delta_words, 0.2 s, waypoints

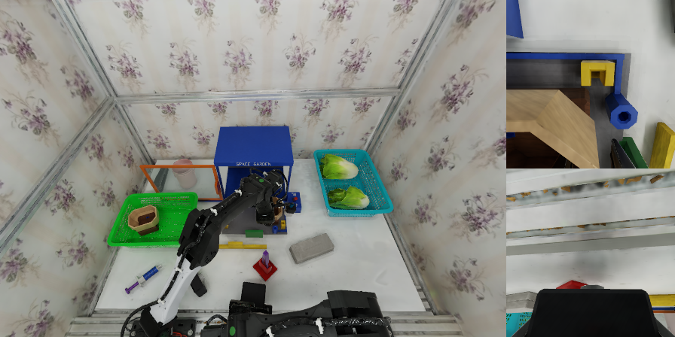R -26 790 121, 6 86 51, -99 0 12, 76. L 38 800 418, 18 98 -3, -1 -3 -100, 33. Camera 860, -2 75 66, 100 3 0

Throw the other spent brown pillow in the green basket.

R right 0 tipaway 0 close 10 L up 12 away 2 tipaway 2 tipright 1 close 33
